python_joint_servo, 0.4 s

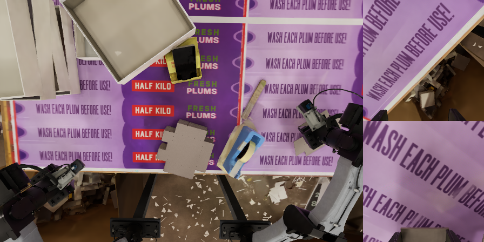R joints -19 144 146 -89 -3 -55, 461 -384 102, 7 3 -100, 58 -82 1, 39. L joints 32 108 107 -88 0 83, 297 415 177, 0 0 -100, -78 -63 0, 56. Camera 576 43 846, -14 0 -99, 2 -100 -1
right.servo_j([-0.339, 2.505, 2.545, -1.561, -0.051, -0.952])
right.gripper.move(0.039)
left.servo_j([0.555, 1.892, 1.864, -1.542, -0.002, 1.444])
left.gripper.move(0.056)

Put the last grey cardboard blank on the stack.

right.servo_j([-0.340, 2.481, 2.528, -1.546, -0.055, -0.961])
right.gripper.move(0.028)
